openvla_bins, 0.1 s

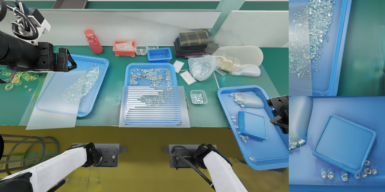R 447 65 350, 57 24 79, 9 93 -35, 56. L -270 -96 335, 1 -4 100, 100 0 -1, 92. Camera 559, 0 -41 -91

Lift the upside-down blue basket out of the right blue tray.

127 132 139 128 129 128 156 128 128 128 128 128 128 255
